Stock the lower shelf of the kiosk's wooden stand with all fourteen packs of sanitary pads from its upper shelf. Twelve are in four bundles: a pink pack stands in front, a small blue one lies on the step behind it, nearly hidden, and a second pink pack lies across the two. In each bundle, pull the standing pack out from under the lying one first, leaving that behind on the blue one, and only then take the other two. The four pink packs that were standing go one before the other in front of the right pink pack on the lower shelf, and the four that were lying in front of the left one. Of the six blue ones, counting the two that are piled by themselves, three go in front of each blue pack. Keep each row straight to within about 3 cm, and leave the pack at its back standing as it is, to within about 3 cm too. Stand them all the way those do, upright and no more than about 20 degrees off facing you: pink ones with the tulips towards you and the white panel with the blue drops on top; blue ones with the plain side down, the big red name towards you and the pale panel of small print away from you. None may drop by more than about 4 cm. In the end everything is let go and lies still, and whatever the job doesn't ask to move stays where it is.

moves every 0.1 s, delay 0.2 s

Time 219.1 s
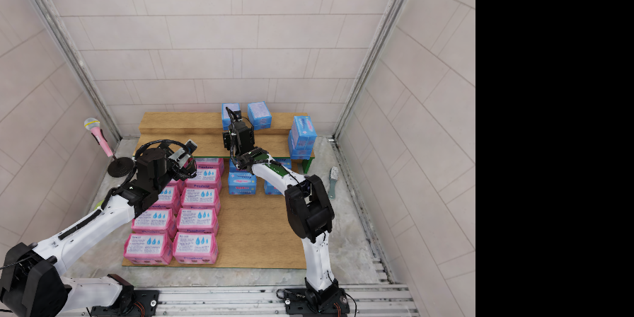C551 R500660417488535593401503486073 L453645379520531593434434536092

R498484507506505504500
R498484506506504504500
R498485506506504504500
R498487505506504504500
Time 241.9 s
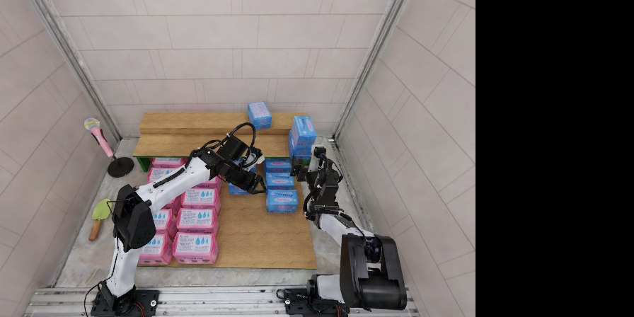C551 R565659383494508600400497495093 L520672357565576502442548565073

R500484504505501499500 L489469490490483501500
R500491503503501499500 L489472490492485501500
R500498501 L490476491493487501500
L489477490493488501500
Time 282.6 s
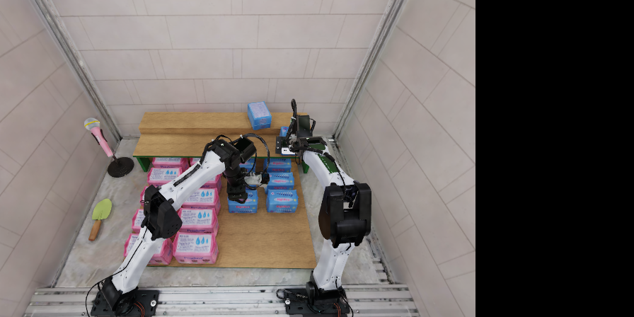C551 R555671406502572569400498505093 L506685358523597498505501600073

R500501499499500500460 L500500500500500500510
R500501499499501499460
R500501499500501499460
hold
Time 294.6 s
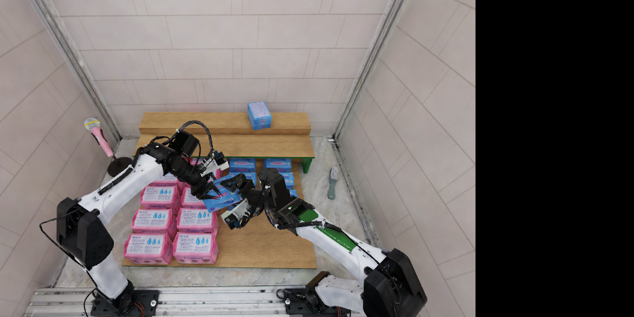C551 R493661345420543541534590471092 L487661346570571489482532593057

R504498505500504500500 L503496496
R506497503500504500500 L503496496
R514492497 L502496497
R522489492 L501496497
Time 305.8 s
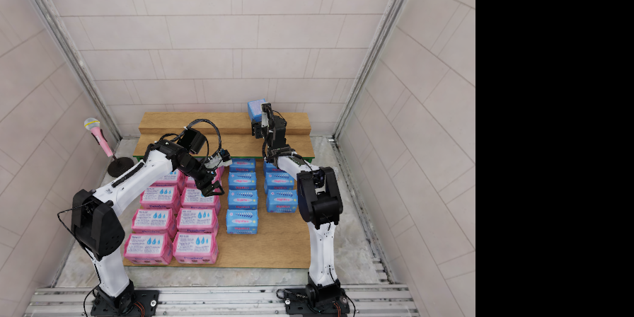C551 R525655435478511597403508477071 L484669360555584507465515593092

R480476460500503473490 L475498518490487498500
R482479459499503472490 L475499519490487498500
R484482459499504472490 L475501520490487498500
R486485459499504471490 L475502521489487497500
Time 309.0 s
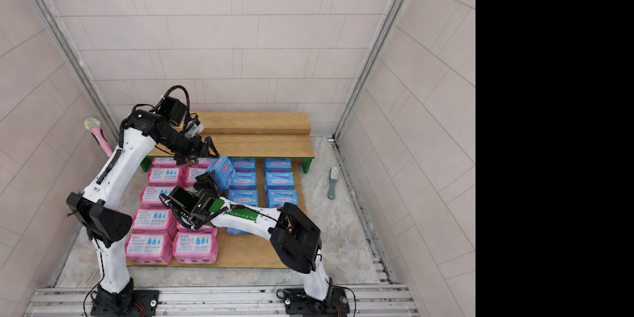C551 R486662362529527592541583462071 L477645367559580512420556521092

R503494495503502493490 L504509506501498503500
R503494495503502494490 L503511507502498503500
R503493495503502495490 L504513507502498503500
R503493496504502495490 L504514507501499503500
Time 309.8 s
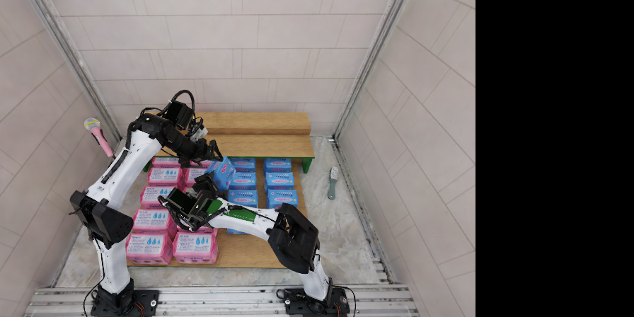C551 R486661361531525592546581463071 L479649367557581511419555517092

R501499500 L500506505502500503500
L500503504502500502500
L500503504
L500503503
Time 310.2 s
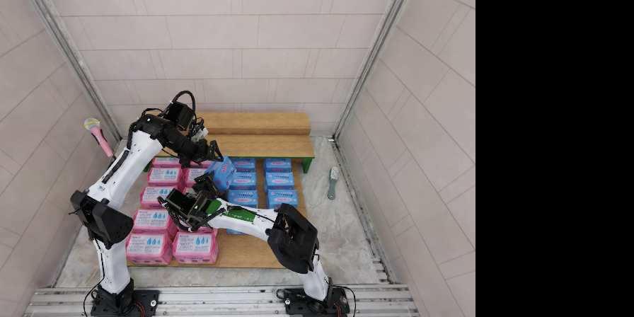C551 R486660360532523592547580464071 L479649367556582512418554517092

L500503502
L501503501
L501503500
L501503500
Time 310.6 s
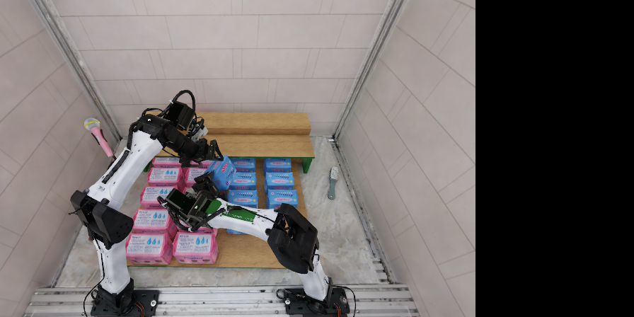C551 R486660360532522592546581464071 L479649368556582514417553518092

L500503500
L500503500
L500503500
L500503500
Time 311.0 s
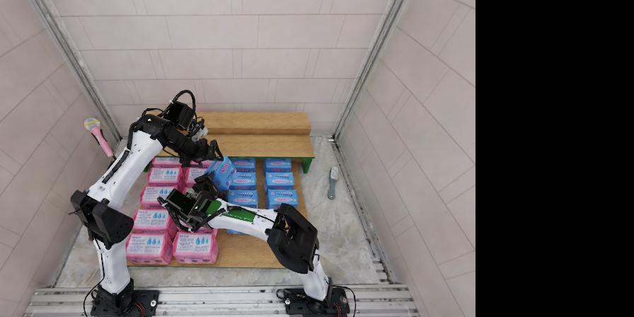C551 R486661360532522592547581464071 L479649368556582514417553518092

L500502500
L500502500
L500502500
L500503500
L500502500
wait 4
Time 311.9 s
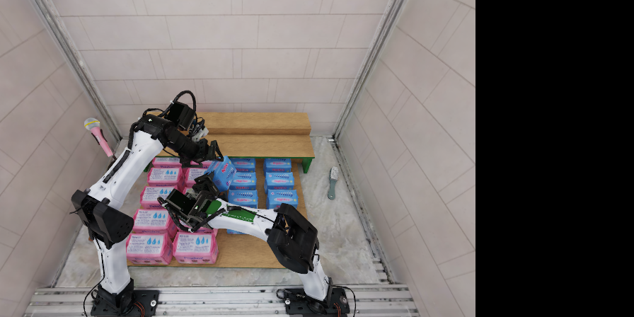C551 R486661360532522592547580464071 L480650368556582513417553518092

hold
L502503501
L505506501
L510514503
L514518504
L515517505
L514513507
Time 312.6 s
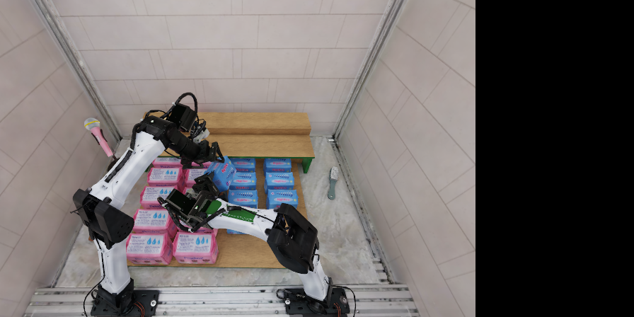C551 R486661360532523592547580464071 L481653368555582512417553518092

L511510508502497499500
L509508508502497500500
L507507507502497500500
L507506506
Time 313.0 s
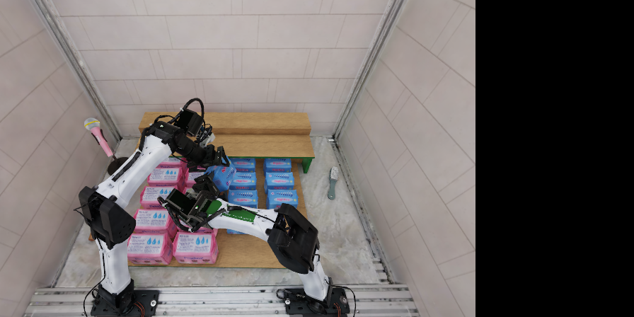C551 R486660360532523592547581464071 L484657369556582511418553519092

L505505505
L505505504
L505506505
L504506504
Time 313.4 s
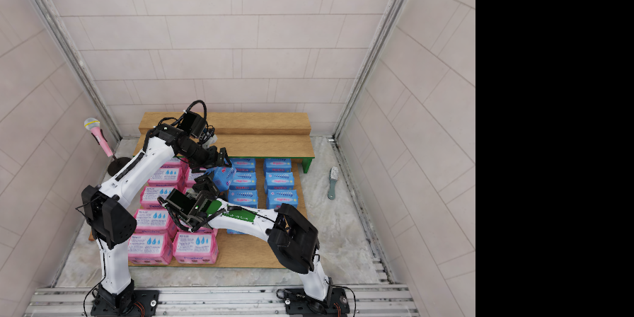C551 R486660360532523592547581464071 L486660369556582512418553520092

L503504503
L502502503
L501502502
L501502502
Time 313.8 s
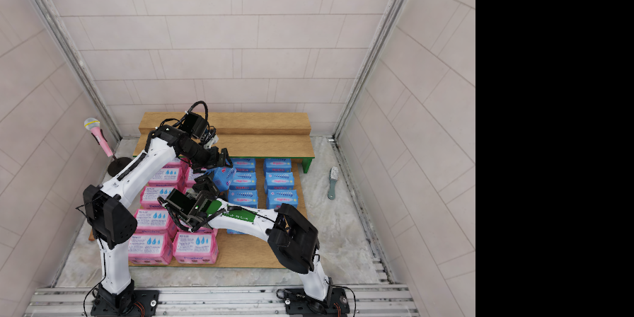C551 R486660360532523592547581464071 L487661370556582513418553520092

L501502502
hold
hold
hold
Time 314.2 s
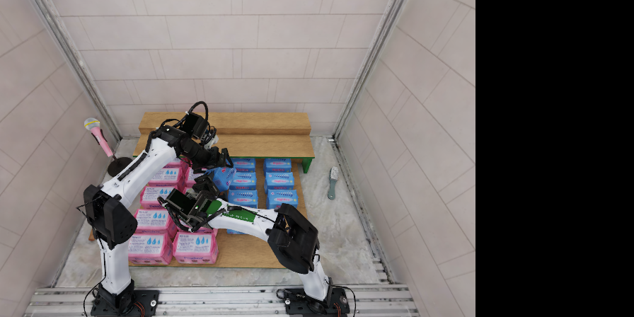C551 R486660360532523592547581464071 L487661370556582513417553519092

hold
hold
hold
L500500499499500500460
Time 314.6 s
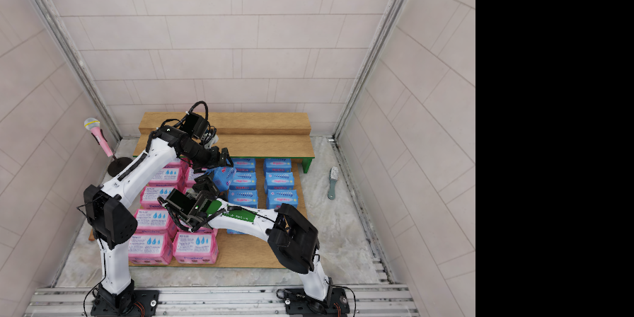C551 R486660360532523592547581464071 L487661371556582514417553518092

L500500499499500500460
L500500499499501500460
L502498499500501499460
L502497499500502499460
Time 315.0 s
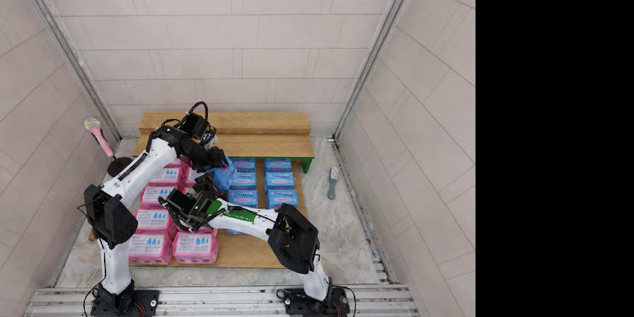C551 R487660360532522592547580464071 L487662371554583514416552517058

L502497499500502499460
L501497499500502499460
L501497499
L501497499
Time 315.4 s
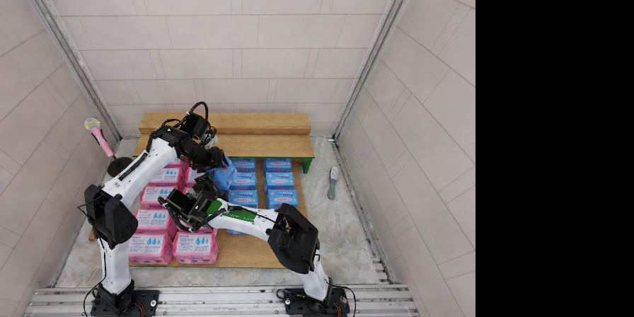C551 R487660360532523592547580464071 L487662371554583514416552517058

L501497499
L501497498
L501497499
L501497499
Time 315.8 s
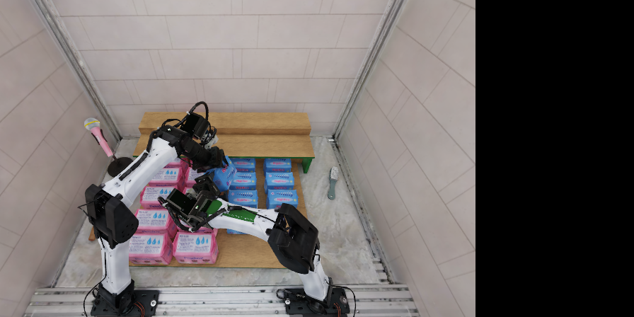C551 R487660360532523592547580464071 L487662371554583514416552517058

L501497499
L501498499
L501498499
L501498499
L501498499
L501498499
L501498499
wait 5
R499501500500500500523
R499501500500500500523
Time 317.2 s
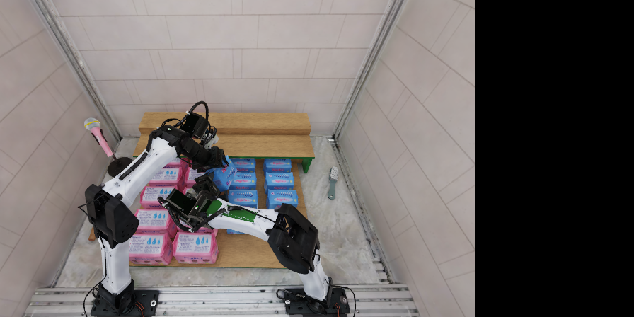C551 R487660360532522592547580464071 L487662371555582513417553518057

R499501500500500500520
L498503500500497502490
L496504501500496503490
L496504501500496503490
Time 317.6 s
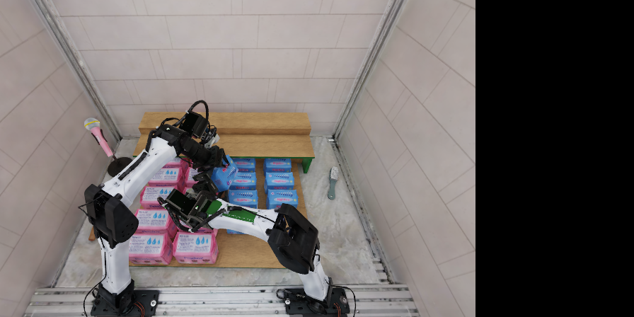C551 R486660360532523592546581464092 L488660370558581512419555521057

R501500499 L496504501500496503490
R500500498 L497504501500497503490
R498498493 L497503501500498502490
R496496487 L498502500
R494495483 L498501500
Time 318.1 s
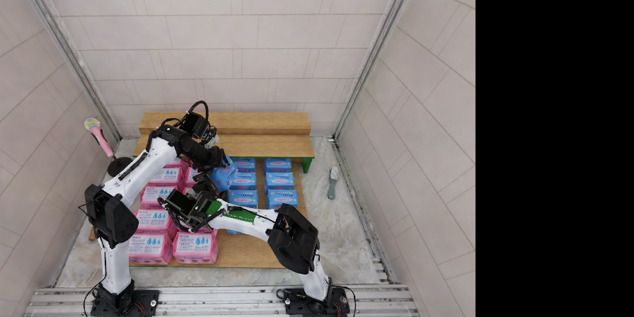C551 R486661360532523592547580463092 L488661371557581513418554519057

R496495481
R499496481502502498500
R501496481502502497500
R502498481502502496500 L500498501501500499490
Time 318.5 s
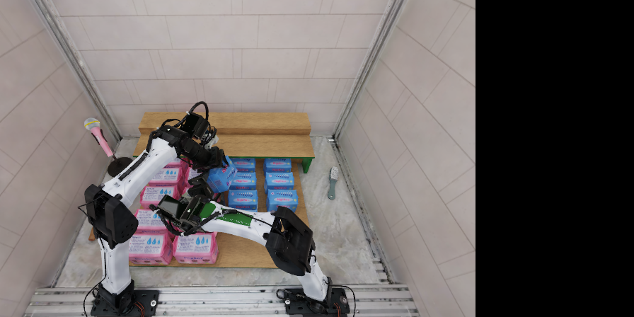C551 R483659355530525592545581463092 L487662371555582513417553518057

R503499481502502495500 L501496504502499498490
R510504476503501497500 L504491509505499495490
R517509472504500498500 L507485514509498492490
R528509469506498501500 L510479516513499489490
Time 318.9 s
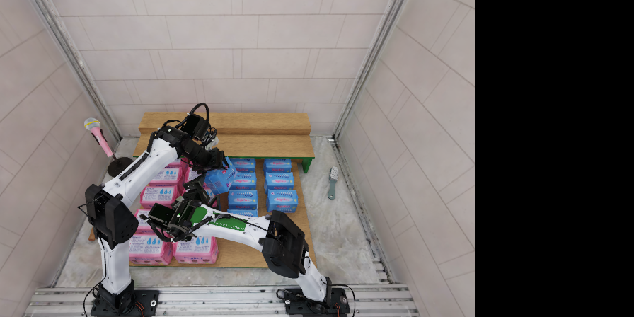C551 R480656350529525592542583464093 L487663370555583512417552517057

R536503467507497505500 L513474517515500487490
R538491470508497510500 L515470518516500486490
R538482476507498515500 L519473515516503487490
R540483480506499515500 L522478510515506489490
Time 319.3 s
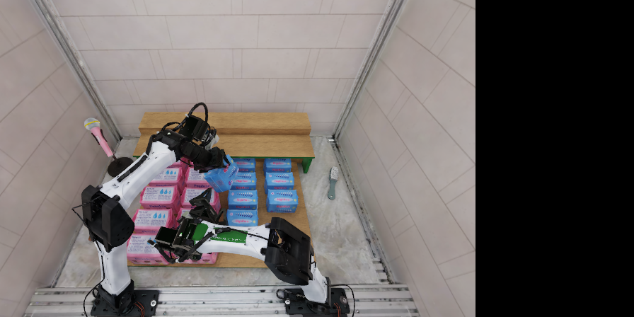C551 R485663340527523593544583467093 L489662372558579518419555520057

R544486481504499514500 L525481506514508491490
R532491487503500509500 L520483504512507493490
R532490490501500510500 L520488499511509496490
R535489493498501510500 L522495495510512499490
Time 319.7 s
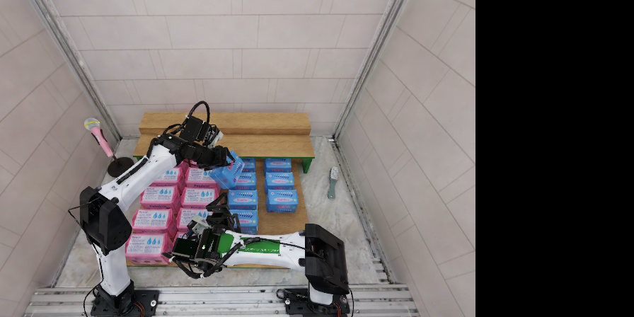C551 R497657332520523595530591472093 L494659374565572524424559527057

R545488492496501511500 L526500491509515501490
R534489493497501509500 L521500494508512501490
R534491495496502508500 L522504495507513502490
R535494496494502507500 L522510495506514504490
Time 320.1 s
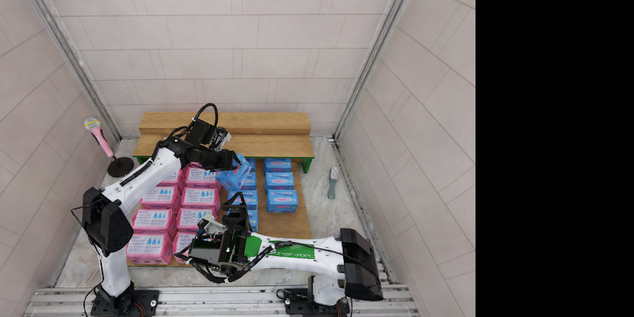C551 R508650329516525595514595473093 L501659371567571522428557540057

R543492496492502508500 L526515492506516506490
R536494497494502506500 L520513493504512505490
R536494498494502506500 L521512492505512505490
R536497498493502504500 L523509493507513504490
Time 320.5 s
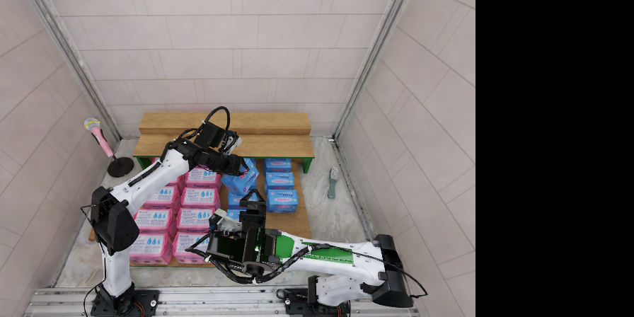C551 R515646327513530595502595470093 L506661367567572518431552550057

R542495497492502506500 L528508493509515504490
R547490496493502509500 L533507491510516504490
R547490494493502510500 L534506490511516504490
R542493494493502509500 L533504492511515503490
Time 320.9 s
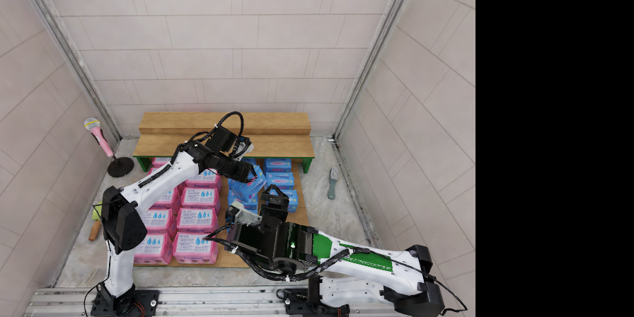C551 R528639327510535593485593466093 L515663362566574511437547562057

R540494493493502510500 L533503490512516502490
R539493493494502511500 L534503489513517502490
R534494492495502511500 L530503490511515502490
R532494491496502512500 L531505486512516503490
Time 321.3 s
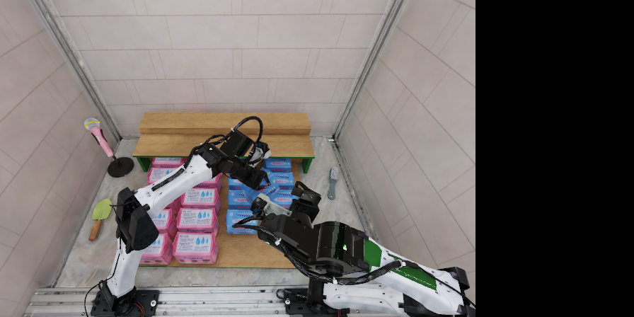C551 R542633325507540591468588464093 L526663356566574507448539576057

R530494490496502514500 L530507483512518504490
R523499492496502511500 L524509486510515505490
R519499493497502513500 L523513482510516506490
R514500495497502515500 L521519479510516507490
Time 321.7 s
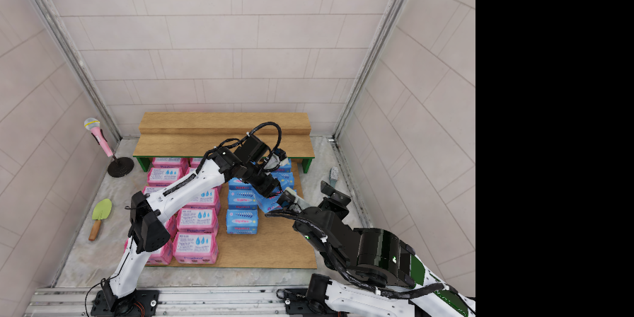C551 R554629322505541591451580466093 L536662349567574504461530587057

R509501497498502514500 L518519483509514506490
R504500500499502516500 L518525480509515507490
R498500503500501517500 L518529480510516508490
R498501505500502516500 L515527484509514507490
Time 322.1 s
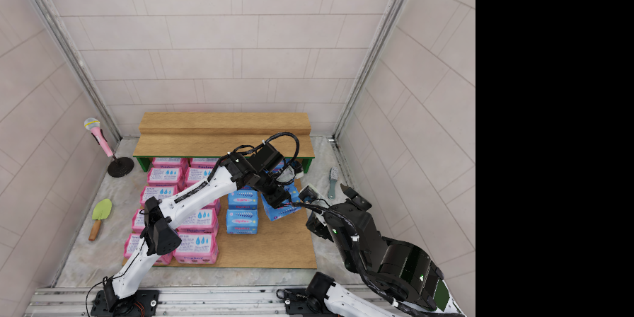C551 R561628320506543590438572470093 L543665341563577500475521594057

R497502510501501517500 L514535487510515509490
R496504514502501519500 L511541490510516510490
R495504514502499516500 L508537496509513509490
R493503518503497518500 L502544502508512510490
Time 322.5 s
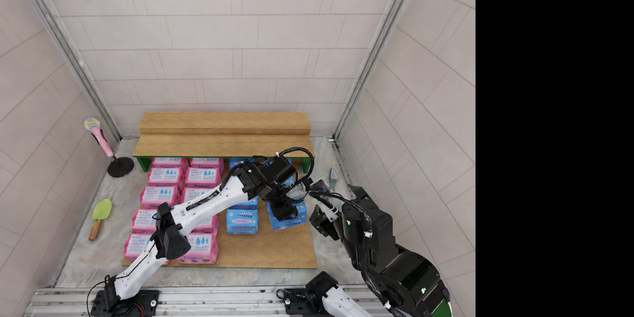C551 R565627321508544589424561477093 L549672333558581497488512599057

R495502521505497520500 L497547507509511510490
R496503518504497516500 L497536510507508507490
R498503520505496518500 L499538512506506505490
R501503523505496521500 L502538515505504502490
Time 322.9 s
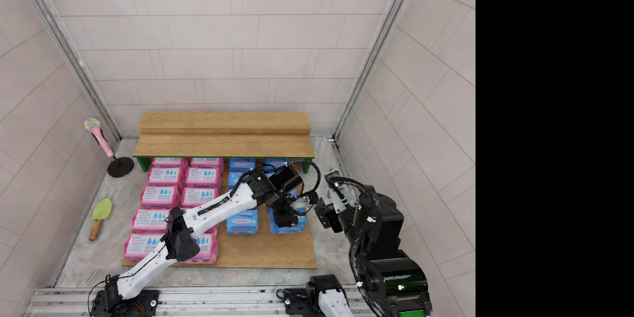C551 R570629325512544589413548488093 L549683332550587497499504600057

R514506525505500525500 L502538515503503501490
R514509525505498526500 L503528515503502499490
R504507520505494521500 L507510514504501496490
R500504516506493518500 L507505514504500496490
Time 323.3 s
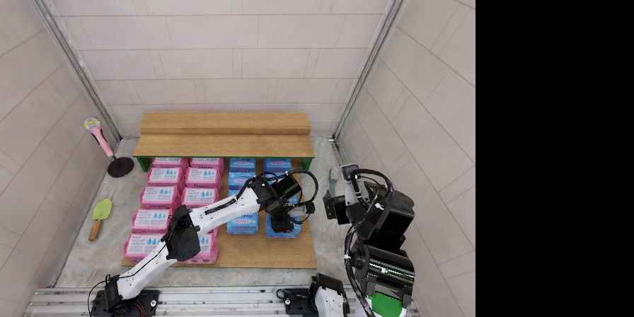C551 R576629329512542590405531498093 L548695332544590496503503600057

R500502513506493516500 L504502513503500497490
R507504511505496515500 L503501512503500498490
R506506510503497513500 L501502511
R503507509503496511500 L501502511
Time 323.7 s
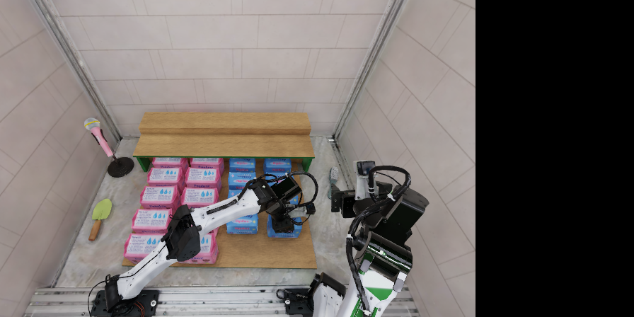C551 R580630333506539592401516500093 L549697333545589497504502600057

R502506507503496510500 L501502511
R504506506502497509500 L501502510
R506506506502498509500 L501502510
R504507506501497508500 L502502507
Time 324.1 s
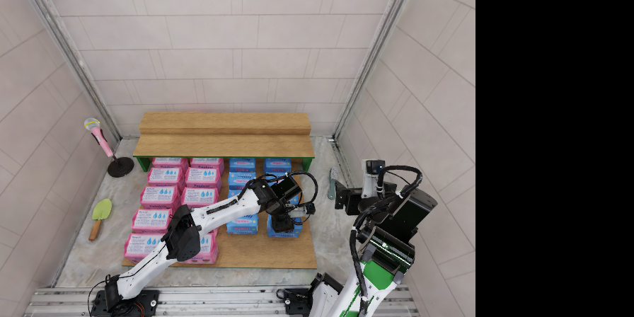C551 R582630334503537593400508500093 L549697333546589497504501600057

R504507505501498508500 L502503504
R503507504501498507500 L502504500
R502506503501498506500 L501505499
R501507503501498505500 L500503498
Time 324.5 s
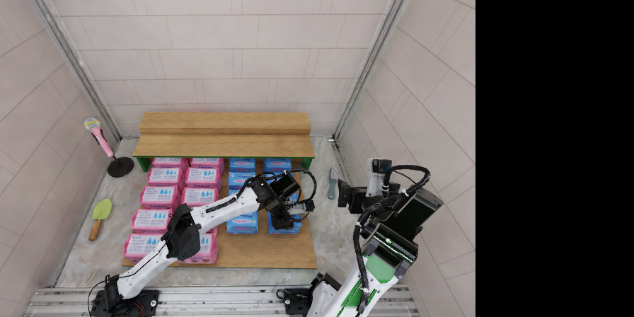C551 R584630335502536593400503501093 L550696336547588499504499600057

R499507503501497505500 L500502498
R499507502500497505500
R499507502500498504500
R500507502500498504500
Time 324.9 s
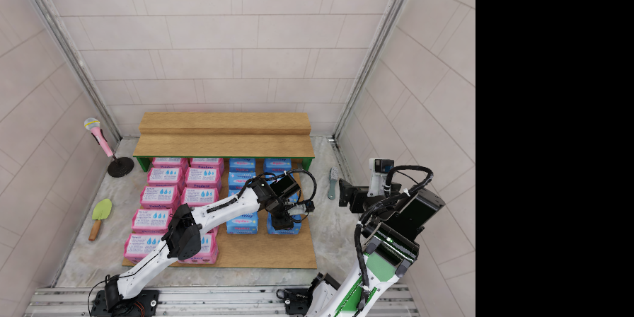C551 R585630336501535594400501500093 L550697336547589499504499600057

R499506502500498503500
R499504501
hold
hold
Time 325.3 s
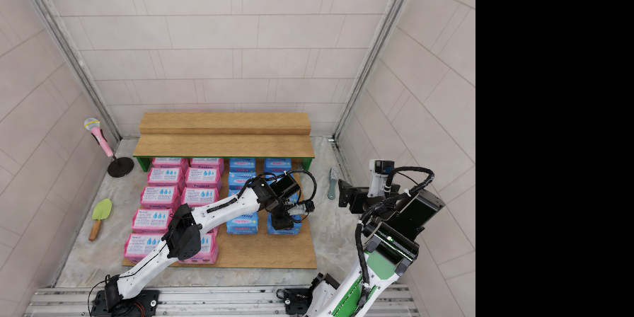C551 R585632336498535594400498499093 L550697336547589499504499600057

hold
hold
L499500500499500500518
L499500500499500500518
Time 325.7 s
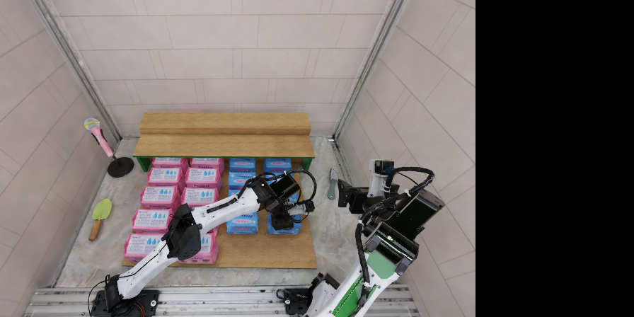C551 R584632336497535594400498498093 L550697336547589499504499600057

L499500500499500500516
L500500499
hold
hold
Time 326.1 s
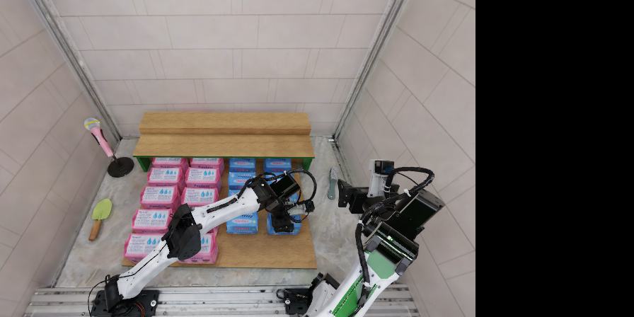C551 R584632336497535594400498498093 L550697336547589499504499600074

L500498499
L499496499
L496487499
L492480498
L490472498
L488468498
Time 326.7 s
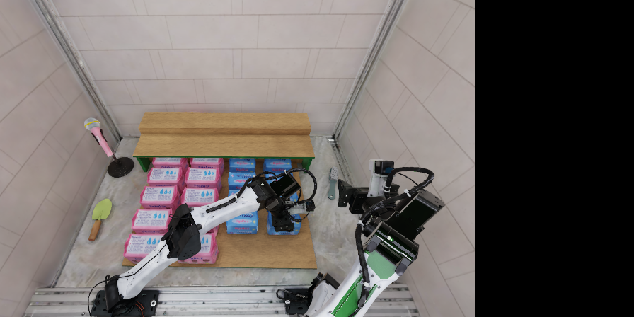C551 R584632336497535594400498498093 L550695336547588499504499600074

L488473499
L488483498
L488497497498500504500
L490504497498501504500
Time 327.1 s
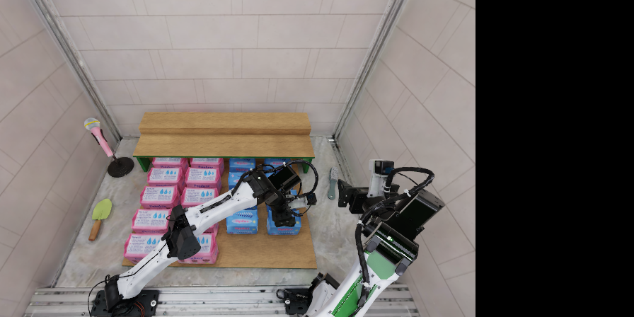C551 R584632336497535594400498498093 L549685336550587500504498600074

L492506498498501503500
L494504498498501503500
L495501499
L496498499
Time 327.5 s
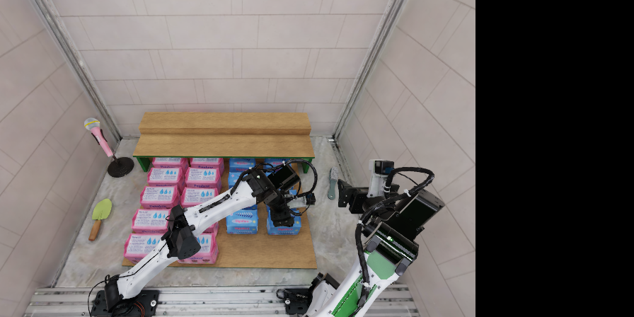C551 R584632336497535594400498498093 L548685336548588499504499600074

L496504499
L496508499
L497506499
L499505499
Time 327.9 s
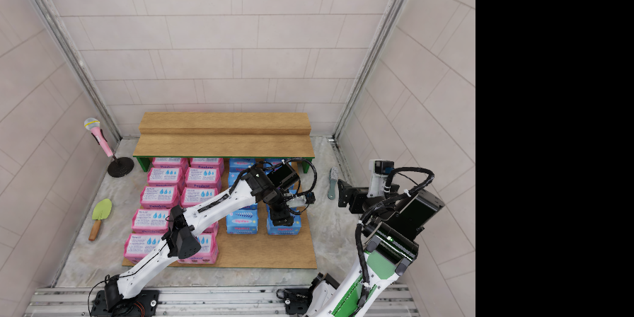C551 R584632336498535594400498498093 L547683336548588499504499600074

L500504499
L500504500
L500503500
L500503500
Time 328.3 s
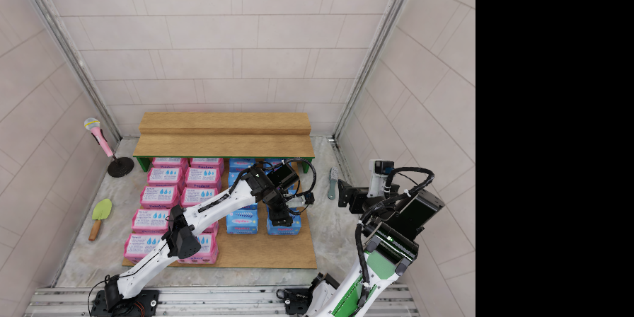C551 R584632336498535594400498498093 L546684335547588498504500600074

L501502500
hold
hold
L501498500
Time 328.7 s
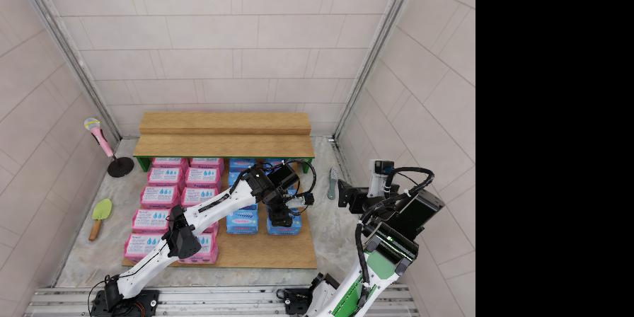C551 R584632336498535594400498498093 L546685335546589498504500600074

L501496500
L501497500
L501496500
L501497500
L501497500
L501497500
L501496500
L501496501
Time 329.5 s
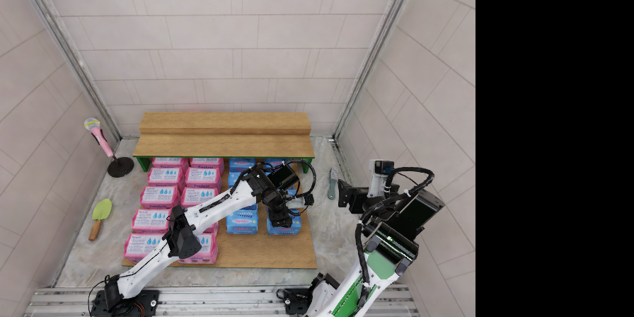C551 R584632336498535594400498498093 L546686335546589497504501600074

L501495500
L501495500
L501495500
L501495501
L501496501
L501496501
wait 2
